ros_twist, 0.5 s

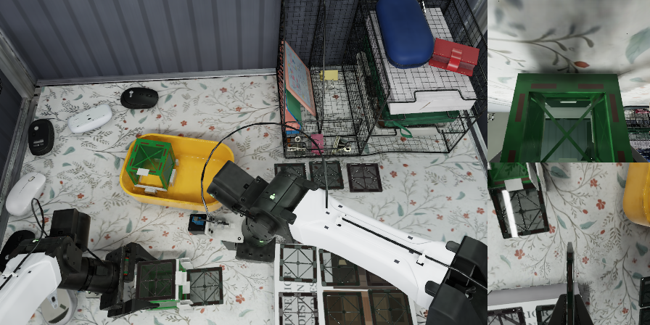R 242 2 118, 10 19 -98, 99 -13 8, 6. L 186 188 61, 0 -72 -70, 100 0 -1, 77. Camera -5 11 864, 49 -1 -87, -5 -100 -1

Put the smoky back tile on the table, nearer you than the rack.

right_twist: {linear: {x: 0.031, y: -0.099, z: 0.009}, angular: {x: -0.23, y: -0.28, z: -0.58}}
right_gripper: {position: 0.000}
left_twist: {linear: {x: 0.000, y: 0.000, z: 0.000}, angular: {x: 0.00, y: 0.00, z: 0.01}}
left_gripper: {position: 0.035}
